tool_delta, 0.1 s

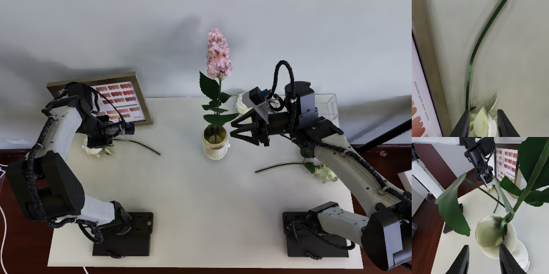R 50 676 249, -96 27 -1, 12 45 88, 35. L -361 834 273, 8 100 -2, 10 -3 -99, 31. Camera 910, -4 95 32, 100 4 0

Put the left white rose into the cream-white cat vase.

R500500500500500500501 L497494491500505495501
